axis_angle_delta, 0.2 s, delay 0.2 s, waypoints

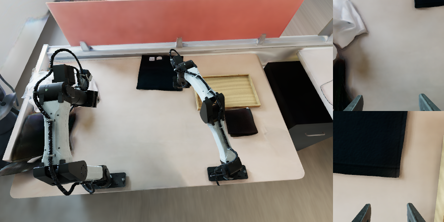R 512 -117 77, 25 -2 -97, -1 -100 2, 43. L 311 324 297, 45 -5 -89, -17 -99 -3, 66. Camera -117 10 956, 47 -3 -88, -6 -100 0

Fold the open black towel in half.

right position: 0.0 -0.2 -2.0; rotation: -0.35 0.18 0.92 15.3; gripper: 4.4
left position: 5.3 -3.1 -3.2; rotation: 0.50 0.02 -0.87 15.7; gripper: 6.1
